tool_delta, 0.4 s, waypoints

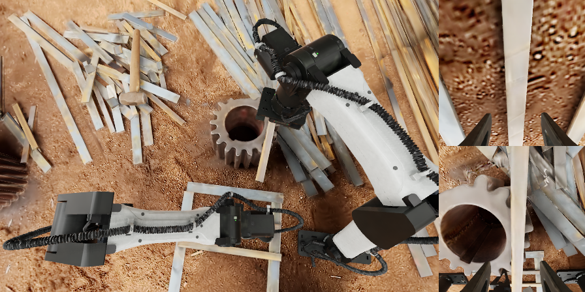R 107 522 233, -5 99 8, 96 7 -26, 54. L -9 701 -16, 2 100 -1, -11 -1 -99, 53. Camera 727, -6 95 30, 100 6 0

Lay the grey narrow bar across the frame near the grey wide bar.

R501499532493493500501 L498497474501500498501
